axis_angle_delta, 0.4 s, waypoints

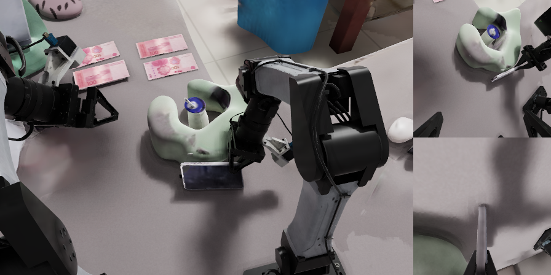R 245 -122 63, -22 37 -90, -93 20 31, 9. L 307 136 251, 25 -57 -78, -50 -77 40, 94. Camera -111 27 721, 56 -14 -82, -24 -97 0

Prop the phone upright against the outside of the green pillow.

right position: 0.2 -0.1 0.0; rotation: -0.67 0.56 0.49 0.9; gripper: 2.4
left position: 0.0 0.0 0.0; rotation: 0.22 -0.66 0.72 0.3; gripper: 9.5
